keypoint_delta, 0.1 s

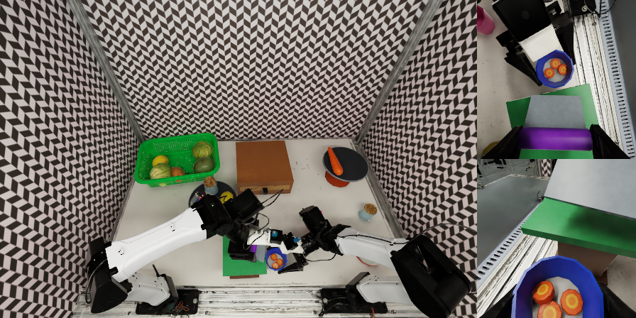R 112 799 219, -87 37 -32, -34 2 94, 71. L 33 692 228, 44 90 -6, -18 2 -98, 66. Camera 892, -1 77 63, 100 2 0

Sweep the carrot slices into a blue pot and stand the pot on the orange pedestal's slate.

R520493501486495536512492458 L467509496537480536520483456
